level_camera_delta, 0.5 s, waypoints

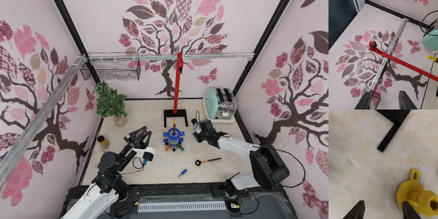R 225 808 472, -15 77 62, 83 -25 50, 48. L -86 526 314, 62 -26 74, 42 91 -3, 35. Camera 894, -1 76 65, 100 1 0

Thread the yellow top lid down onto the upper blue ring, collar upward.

R530472502547566515501 L499500501501499500501
